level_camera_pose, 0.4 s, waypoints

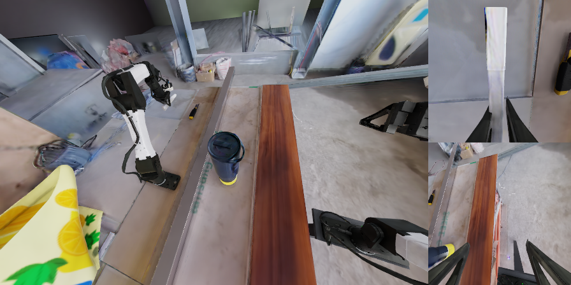R 400 281 207, -2 75 66, 95 22 -22, 91. L -380 477 675, 6 99 13, 94 -2 -34, 17. Camera 551, -11 82 57, 99 13 0
R600570302498575566595522478091 L405619419506599513594498466017

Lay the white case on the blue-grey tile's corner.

R600570302498576566595522478092 L401633421503600510597499475000
